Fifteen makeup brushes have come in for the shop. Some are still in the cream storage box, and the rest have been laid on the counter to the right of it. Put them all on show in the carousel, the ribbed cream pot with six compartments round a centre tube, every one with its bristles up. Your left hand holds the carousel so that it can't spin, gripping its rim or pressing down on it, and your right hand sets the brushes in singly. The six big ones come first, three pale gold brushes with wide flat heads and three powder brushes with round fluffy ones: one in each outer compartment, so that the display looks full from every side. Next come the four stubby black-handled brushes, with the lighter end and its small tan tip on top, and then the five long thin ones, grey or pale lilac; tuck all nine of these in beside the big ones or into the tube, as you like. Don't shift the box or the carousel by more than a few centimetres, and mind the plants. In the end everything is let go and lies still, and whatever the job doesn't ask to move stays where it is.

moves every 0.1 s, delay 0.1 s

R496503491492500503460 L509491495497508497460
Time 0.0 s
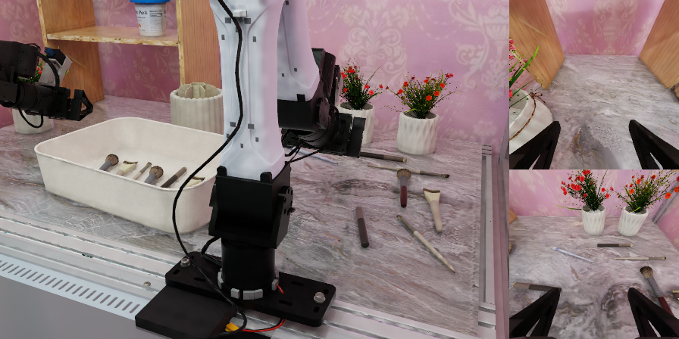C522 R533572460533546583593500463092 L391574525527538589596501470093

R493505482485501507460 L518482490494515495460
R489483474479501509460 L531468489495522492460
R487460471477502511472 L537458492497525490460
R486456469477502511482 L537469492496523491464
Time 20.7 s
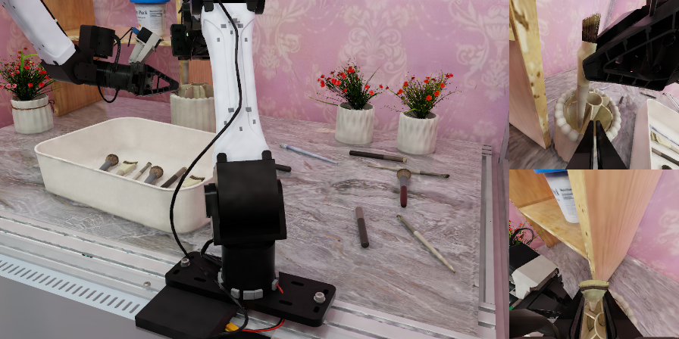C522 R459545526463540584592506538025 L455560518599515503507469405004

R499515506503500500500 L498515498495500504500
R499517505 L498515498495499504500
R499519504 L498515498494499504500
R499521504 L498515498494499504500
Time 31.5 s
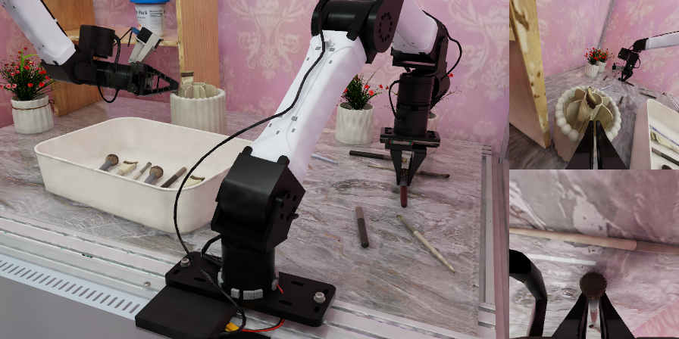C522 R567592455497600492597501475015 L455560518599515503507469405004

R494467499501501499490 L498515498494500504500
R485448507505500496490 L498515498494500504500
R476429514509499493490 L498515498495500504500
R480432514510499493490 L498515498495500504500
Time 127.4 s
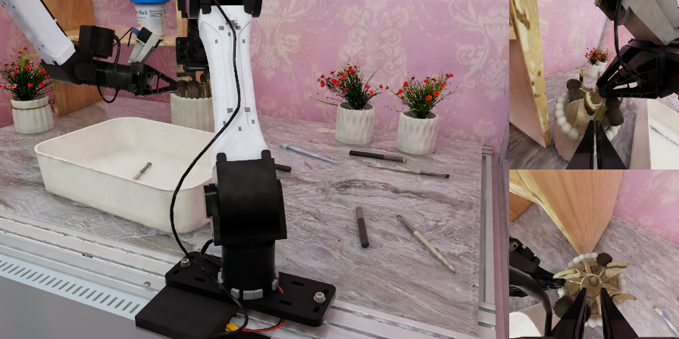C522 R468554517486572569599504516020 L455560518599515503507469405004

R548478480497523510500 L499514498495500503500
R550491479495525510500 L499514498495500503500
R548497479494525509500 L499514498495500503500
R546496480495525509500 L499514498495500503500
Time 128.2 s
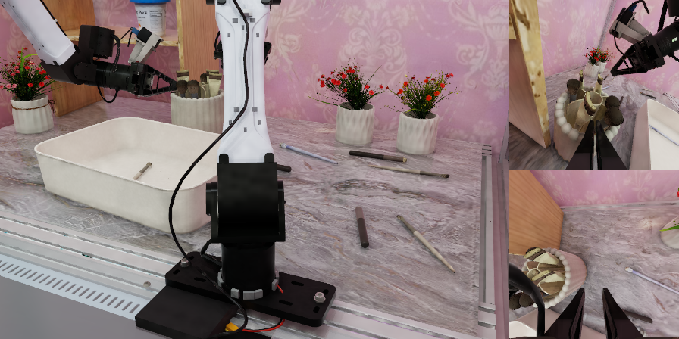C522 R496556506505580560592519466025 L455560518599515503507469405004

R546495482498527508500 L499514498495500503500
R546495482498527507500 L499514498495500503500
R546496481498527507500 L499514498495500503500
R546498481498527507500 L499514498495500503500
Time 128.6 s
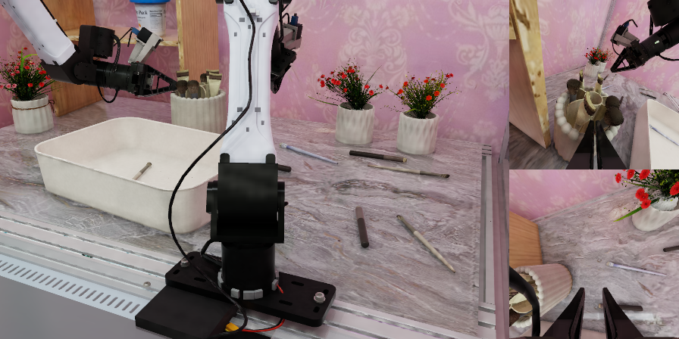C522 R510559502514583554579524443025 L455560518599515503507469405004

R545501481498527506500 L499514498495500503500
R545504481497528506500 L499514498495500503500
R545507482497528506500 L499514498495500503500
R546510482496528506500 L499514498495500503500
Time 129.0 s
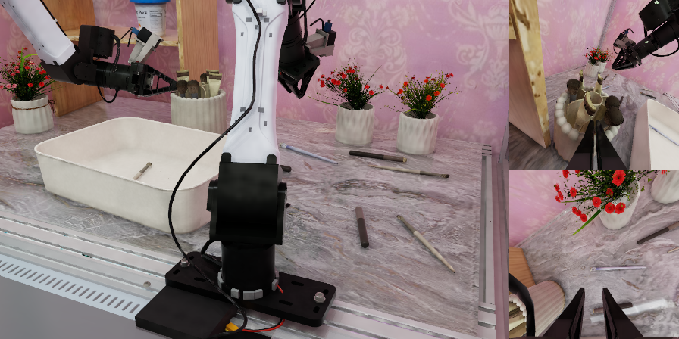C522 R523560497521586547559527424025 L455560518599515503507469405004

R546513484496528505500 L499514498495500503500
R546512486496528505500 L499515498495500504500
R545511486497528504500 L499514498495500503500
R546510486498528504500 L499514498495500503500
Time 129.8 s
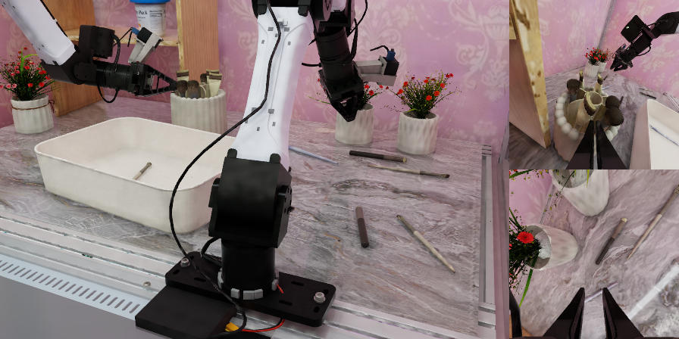C522 R550571490532591527508526404025 L455560518599515503507469405004

R543515483496528503500 L499514498495500503500
R542515484496527502500 L499514498495500503500
R529510486496520501500 L499514498495500503500
R525509486496517501500 L499514498495500503500
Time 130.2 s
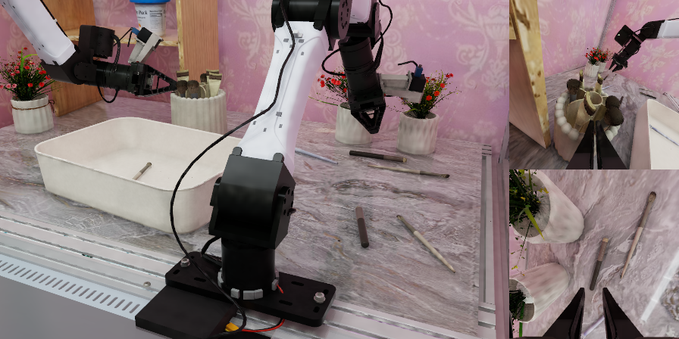C522 R562577488534592518483524404025 L455560518599515503507469405004

R522508488497515500500 L499514498495500503500
R523508491497514500500 L499514498495500503500
R522508489497512500500 L499514498495500503500
R518508490497510499500 L499514498495500503500
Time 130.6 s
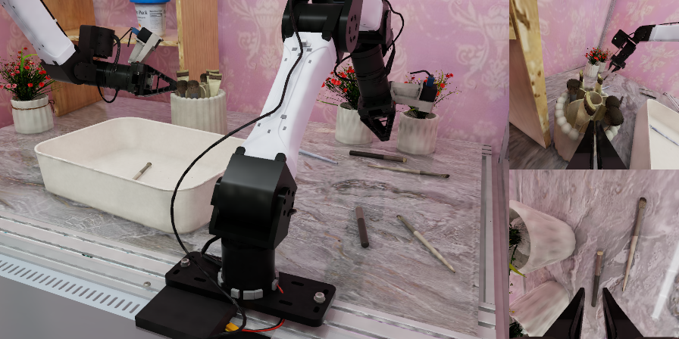C522 R566580488534593514473524407025 L455560518599515503507469405004

R514506491497507499500 L499514498495500503500
R513504494497505499500 L499514498495500503500
R513504495497504499500 L499514498495500503500
R513504494497504499500 L499514498495500503500
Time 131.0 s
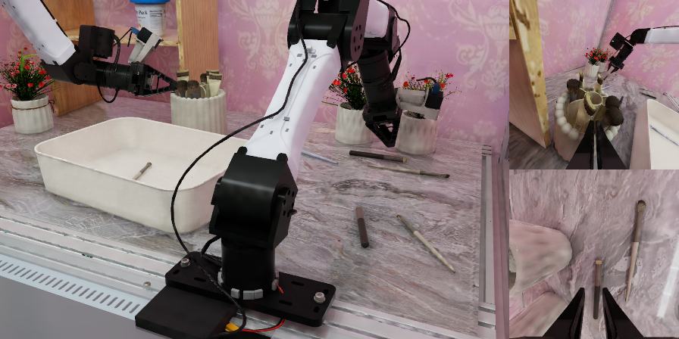C522 R570583488535593512468524408025 L455560518599515503507469405004

R512504492497505499500 L499514498495500503500
R511504492497504498500 L499514498495500503500
R509502492497503498500 L499514498495500503500
R508500493497503498500 L499514498495500503500
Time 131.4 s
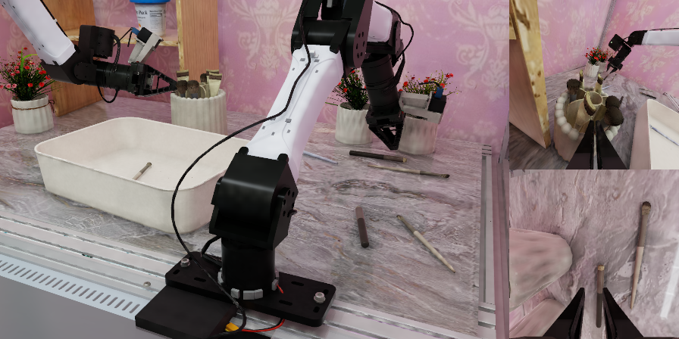C522 R571585488535593511466523409025 L455560518599515503507469405004

R507500492497503499500 L499514498495500503500
R507500492497503499500 L499514498495500503500
R507499492497502499500 L499514498495500503500
R507498493497502499500 L499514498495500503500
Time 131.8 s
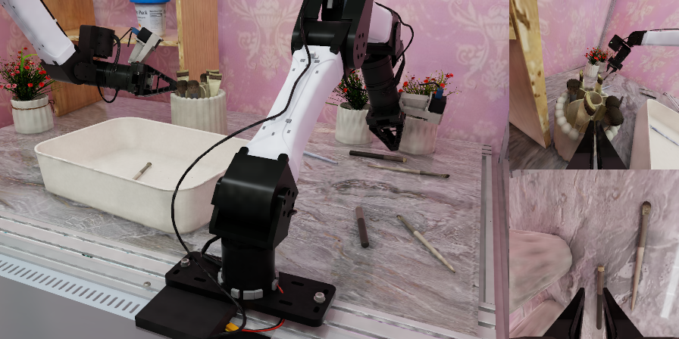C522 R571585488535593511465523409025 L455560518599515503507469405004

R506498493498502499500 L499514498495500503500
R504499495 L499514498495500503500
R501500496 L499514498495500503500
R499500498 L499514498495500503500
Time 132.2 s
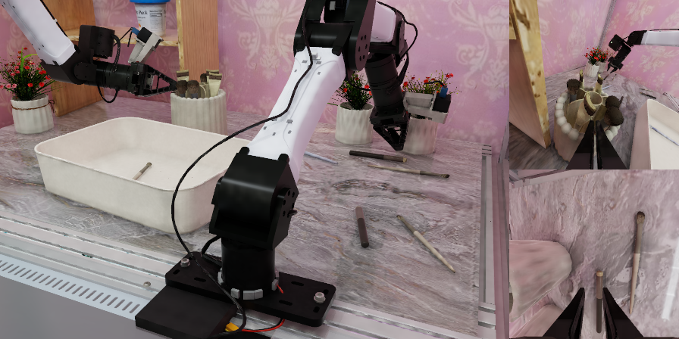C522 R573584486536593508464522409025 L455560518599515503507469405004

L499514498495500503500
L499514498495500503500
L499514498495500503500
R499505500 L499514498495500503500
R500510501 L499514498495500503500
R500514501 L499514498495500503500
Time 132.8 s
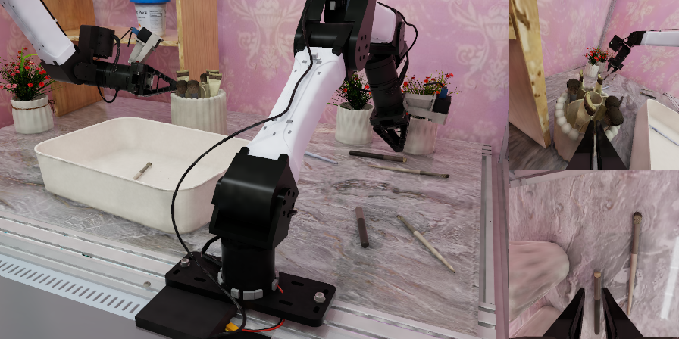C522 R573586485535593507464520409025 L455560518599515503507469405004

R501516502501501499500 L499514498495500503500
R502517502 L499514498495500503500
R502514503 L499514498495500503500
R502510505 L499514498495500503500
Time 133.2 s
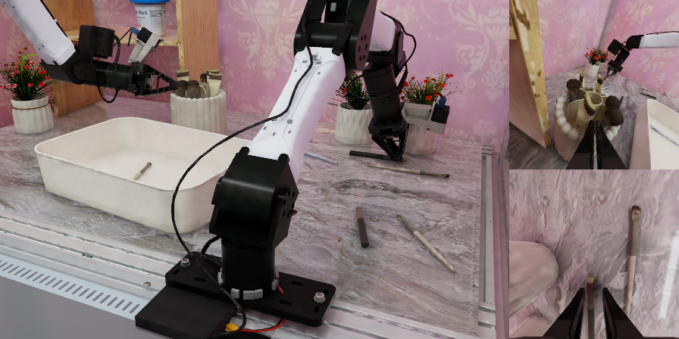C522 R573590484535593506463520409025 L455560518599515503507469405004

R502508504 L499514498495500503500
R502505504 L499514498495500503500
R501505503 L499514498495500503500
R500505503 L499514498495500503500
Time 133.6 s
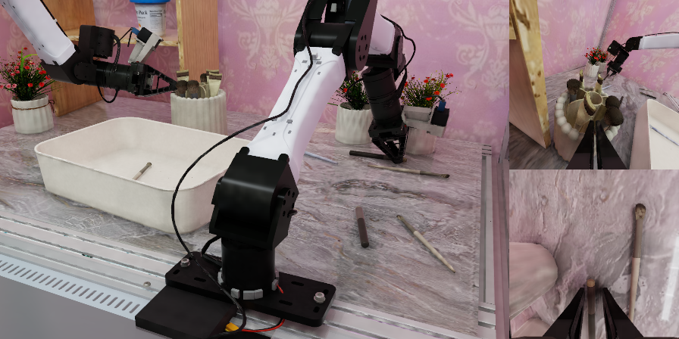C522 R573591485536593506463521410025 L455560518599515503507469405004

R500505503 L499515498495500504500
R499505502 L499514498495500503500
R499505502 L499514498495500503500
R499505501500500501481 L499514498495500503500
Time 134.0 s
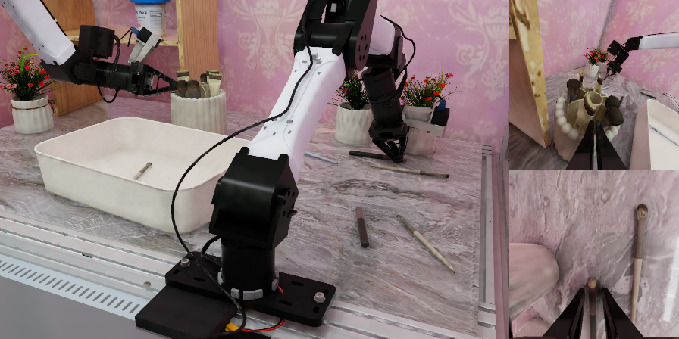C522 R574591485537593507463522410025 L455560518599515503507469405004

R498505501500500501481 L499514498495500503500
R498504501500499501492 L499514498495500503500
R498503501 L499514498495500503500
R498503501 L499514498495500503500
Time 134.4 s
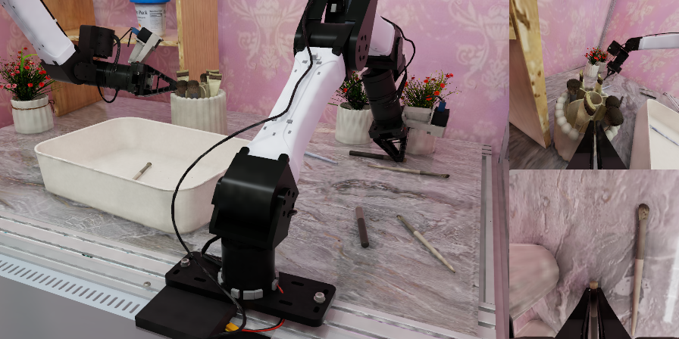C522 R574591485537593507463522410010 L455560518599515503507469405004

R498503501 L499514498495500503500
R495486497500496501491 L499514498495500503500
R492469493499493501491 L499514498495500503500
R482453492499485500491 L499514498495500503500
R474436492500479499491 L499514498495500503500
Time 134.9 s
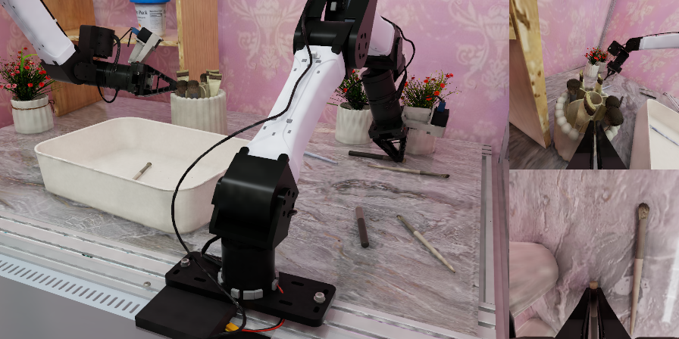C522 R572591484535593507466520408010 L455560518599515503507469405004

R468425496503474496491 L499514498495500503500
R477431504506479495491 L499514498495500503500
R474437509506478494491 L499514498495500503500
R472447510505476494491 L499514498495500503500
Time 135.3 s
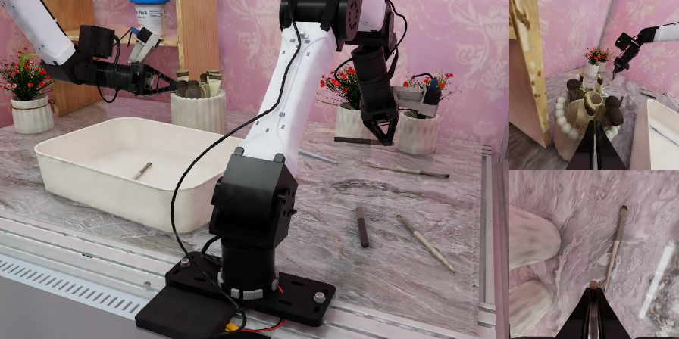C522 R563578481533593514485520403010 L455560518599515503507469405004

R465451507504474495491 L499514498495500503500
R462446510505472494491 L499514498495500503500
R462442514507471493491 L499514498495500503500
R463443515508471492491 L499514498495500503500
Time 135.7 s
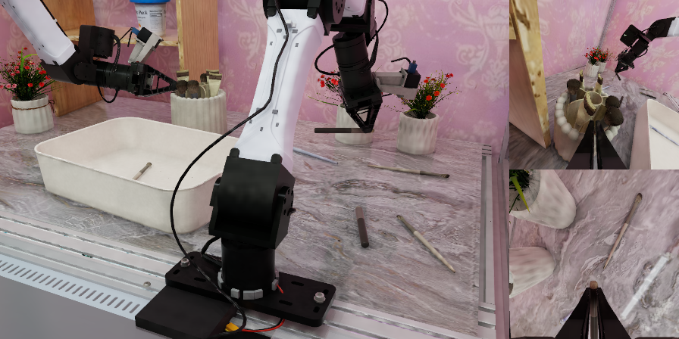C522 R551571482530593520510518402010 L455560518599515503507469405004

R462448513508471493491 L499514498495500503500
R462451513507472493491 L499514498495500503500
R462451514508472493491 L499514498495500503500
R461451514508471492491 L499514498495500503500
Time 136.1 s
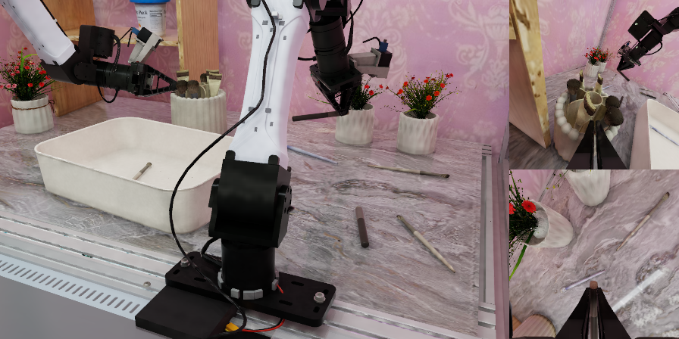C522 R539564485526592530536519409010 L455560518599515503507469405004

R460451513509471492491 L499514498495500503500
R460451513509471492491 L499514498495500503500
R460452514510471492491 L499514498495500503500
R460452514510471492491 L499514498495500503500
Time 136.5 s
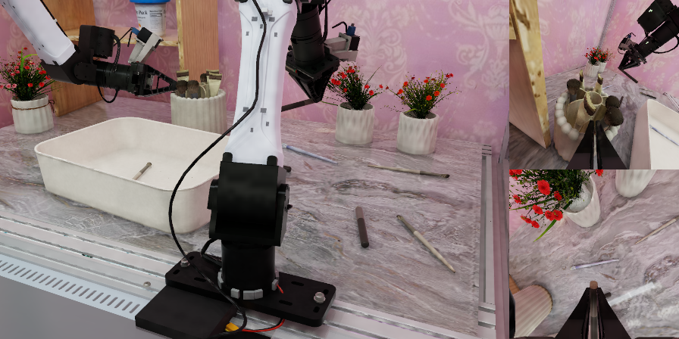C522 R525559489520590538561519423010 L455560518599515503507469405004

R460453514510471491491 L499514498495500503500
R459452514511471491491 L499514498495500503500
R459451515512471491491 L499514498495500503500
R459449515513472492491 L499514498495500503500
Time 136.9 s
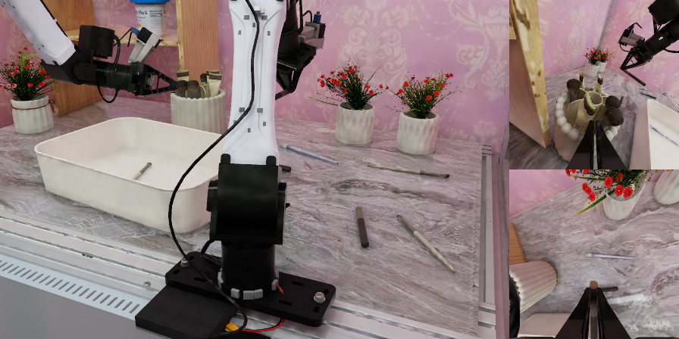C522 R512555492513589544581516444010 L455560518599515503507469405004

R459447516514472492491 L499514498495500503500
R458445517515472492491 L499514498495500503500
R458442518517472492491 L499514498495500503500
R457441518517472492491 L499514498495500503500
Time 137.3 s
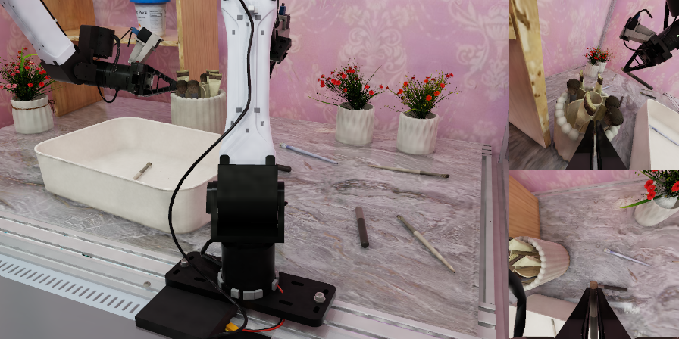C522 R499552495505587549594513468010 L455560518599515503507469405004

R457441518517472492491 L499514498495500503500
R458441517518473492491 L499514498495500503500
R462447515516475493491 L499514498495500503500
R470455512514480495491 L499514498495500503500
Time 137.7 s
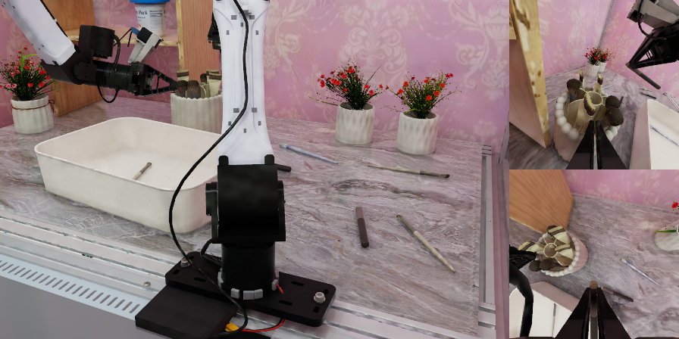C522 R486545499497582557600508494010 L455560518599515503508469405004

R476458511513483496491 L499514498495500503500
R479462510512486496491 L499514498495500503500
R480466510511487497491 L499514498495500503500
R481468510510489497491 L499514498495500503500
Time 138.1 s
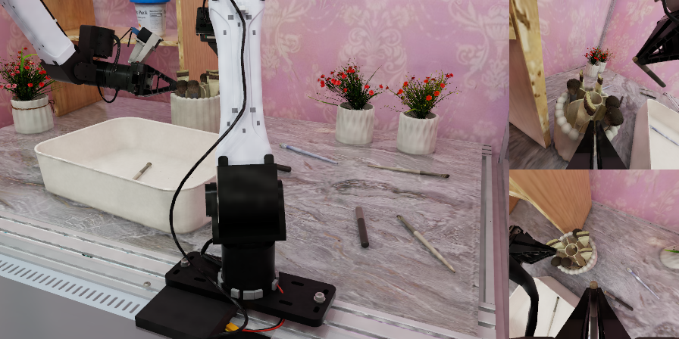C522 R481541501492580560600505506010 L455560518599515503508469405004

R484470509510491498491 L499514498495500503500
R487471508509492499491 L499514498495500503500
R488471507509493499491 L499514498495500503500
R488470508509493499491 L499514498495500503500
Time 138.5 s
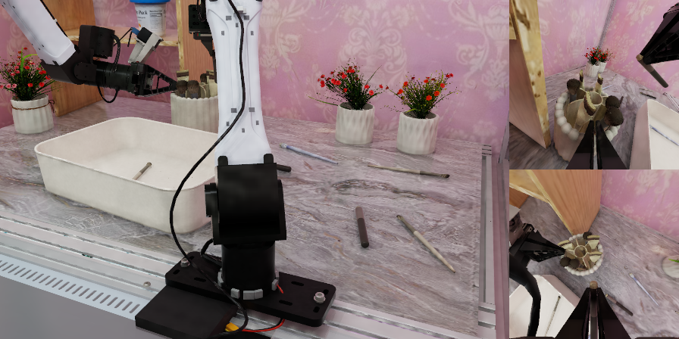C522 R477539502490579561599502514010 L455560518599515503508469405004

R487470507509493500491 L499514498495500503500
R488470507509494500491 L499514498495500503500
R491472505508495500491 L499514498495500503500
R493473505508497500491 L499514498495500503500
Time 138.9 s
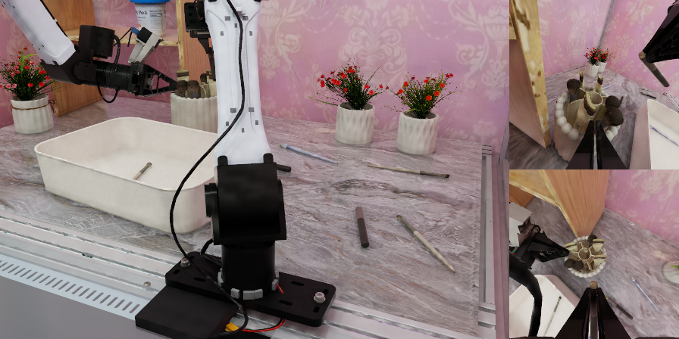C522 R475538503488578561598501518010 L455560518599515503508469405004

R495474505508497501491 L499514498495500503500
R495474505507497501491 L499514498495500503500
R496474505508498501491 L499514498495500503500
R496474505508498501491 L499514498495500503500
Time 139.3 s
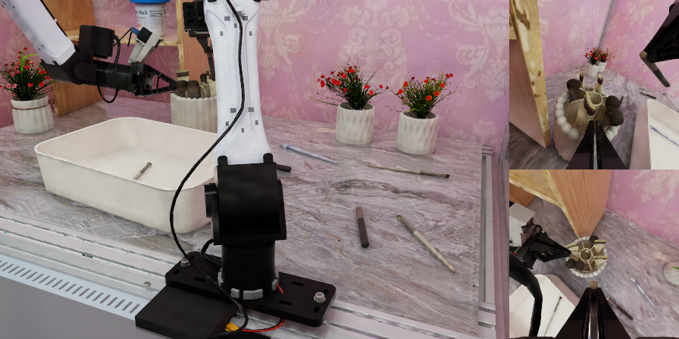C522 R474538503488577562598501519010 L455560518599515503508469405004

R497477504507498501491 L499514498495500503500
R497479502506498501491 L499514498495500503500
R498482501505499501491 L499514498495500503500
R499487499503500500491 L499514498495500503500
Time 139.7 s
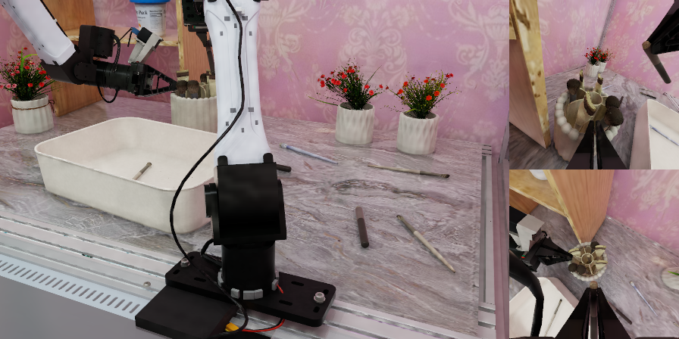C522 R474535505486575565598500520010 L455560518599515503508469405004

R500490498 L499514498495500503500
R500491498 L499514498495500503500
R501493498 L499514498495500503500
R502497499 L499514498495500503500
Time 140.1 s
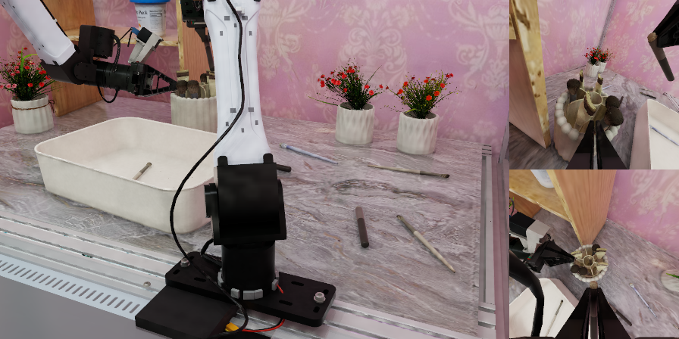C522 R473532504486573566598500521010 L455560518599515503508469405004

R502501499 L499514498495500503500
R501504499 L499514498495500503500
R501504499 L499514498495500503500
R501504499 L499514498495500503500
R501504499 L499514498495500503500
R501504499 L499514498495500503500
R501504499 L498514498495500503500
R501504499 L499514498495500503500
R501503499 L499514498495500503500
R498495508507500502509 L499514498495500503500
R496487516516500503500 L499514498495500503500
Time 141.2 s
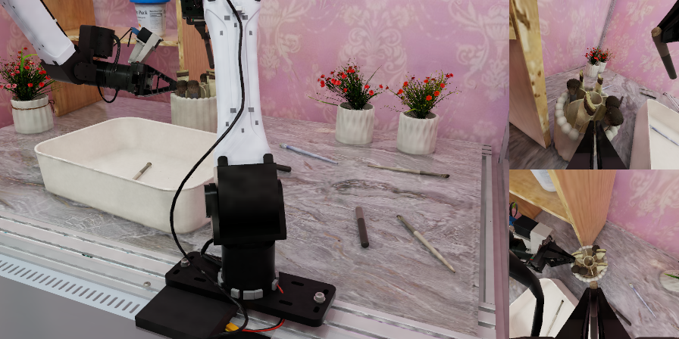C522 R473531504486573567598500521010 L455560518599515503508469405004

R494482522524500505500 L499514498495500503500
R492474526530500506500 L499514498495500503500
R490468529533500507500 L499514498495500503500
R488464531535500507500 L499514498495500503500
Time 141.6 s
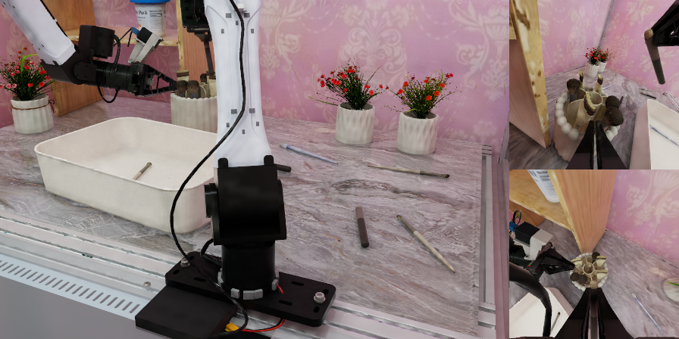C522 R472532508483560578598499521010 L455560518599515503508469405004

R488463530536501508500 L499514498495500503500
R489463528537501508500 L499514498495500503500
R490463526537501509500 L499514498495500503500
R490461525537501510500 L499514498495500503500
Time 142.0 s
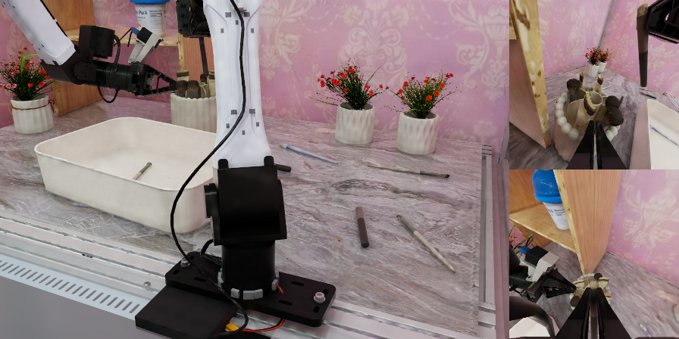C522 R468529515481535592598498521010 L455560518599515503508469405004

R490465525536501510500 L499514498495500503500
R490477525534500510500 L499514498495500503500
R490496524526500508500 L499514498495500503500
R491507522519500507500 L499514498495500503500
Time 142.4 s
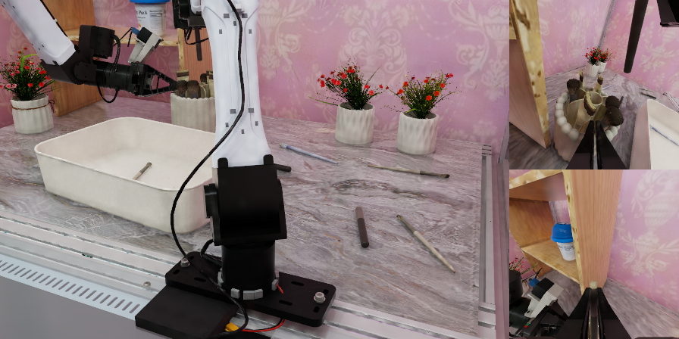C522 R466521521479506598598498521010 L455560518599515503508469405004

R493509515513500505500 L499514498495500503500
R495508509510500504500 L499514498495500503500
R498508504507500503500 L499514498495500503500
R499512502505500503500 L499514498495500503500
